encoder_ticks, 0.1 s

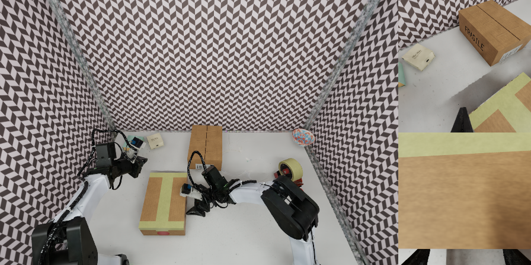R joints 44 116 66 -1 -35 -33, 269 90 39, -4 76 -65, 100 1 -6, 79. L joints 10 81 56 -19 35 30, 392 280 185, 68 -46 -57, -56 -83 -1, 0. Camera -91 28 856, 70 3 -72, 2 -100 -1
2544,3371,2795,2033,1645,1671,79,2166,2969,2688,1833,2444,2389,0

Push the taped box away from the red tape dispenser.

2600,3451,2924,2044,1703,1734,80,2166,2969,2688,1833,2444,2389,1
